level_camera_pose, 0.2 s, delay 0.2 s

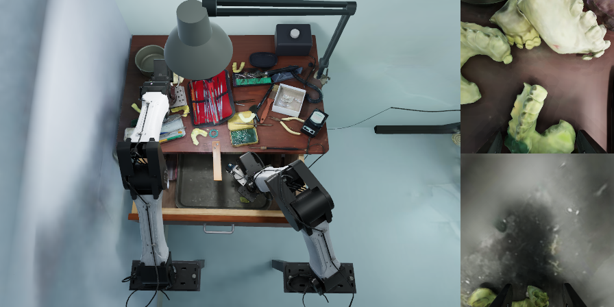R 58 1053 225, -13 99 8, 62 2 78, 45. L -224 900 517, -9 91 41, 98 1 20, 66. Camera 916, -1 94 33, 100 1 0
R514763306487599508562502578045 L444725379491591541598501520066

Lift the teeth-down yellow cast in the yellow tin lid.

R515764306487599507562502578045 L444731379492592538598500519019
